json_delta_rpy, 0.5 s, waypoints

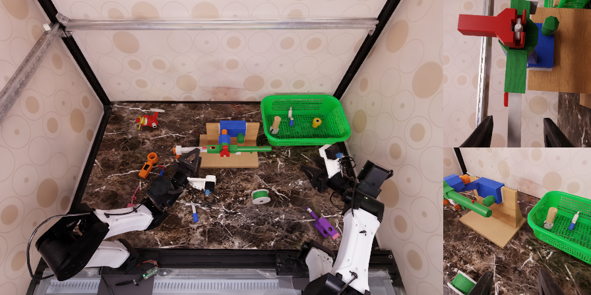R 273 -305 235, 77 53 -36, 56 -83 -2, 43. L 319 72 202, 87 -50 4, 2 -4 -100, 49. Camera -89 -15 912, 53 0 -85, 0 -100 0

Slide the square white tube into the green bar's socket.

{"right": {"rotation": {"roll": 0.1, "pitch": -0.1, "yaw": 0.1}, "grip": 0.48}, "left": {"position": {"x": 16.9, "y": -10.8, "z": 8.4}, "rotation": {"roll": -1.2, "pitch": -1.6, "yaw": -0.1}, "grip": 0.53}}
